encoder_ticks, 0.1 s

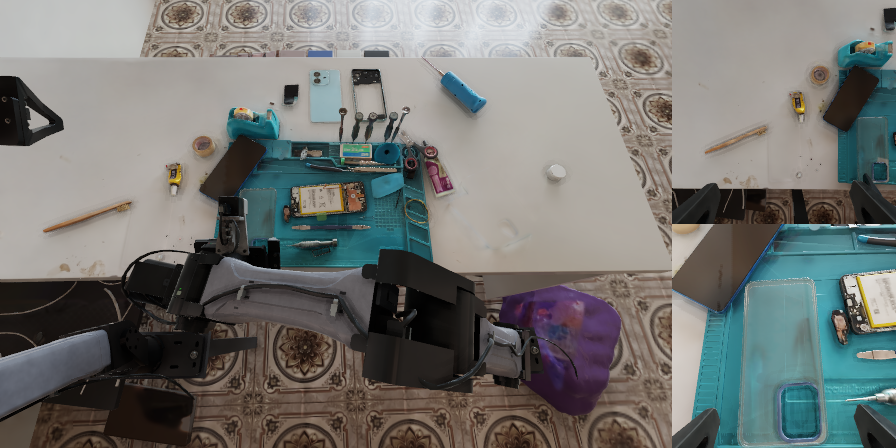R joints 79 130 104 -53 41 76, 196 131 58, 67 0 -75, -2 -100 -1, 92. L joints 13 77 99 -83 6 11, 277 358 304, 48 2 -88, 1 -100 -1, 92. Camera 34 -26 607, 34 -2 -94, -1 -100 1
2948,3525,3226,1444,2520,2913,92,2191,2919,3170,1100,2113,2172,92

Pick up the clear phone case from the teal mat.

2959,3557,3263,1422,2553,2922,92,2191,2919,3170,1100,2113,2172,92
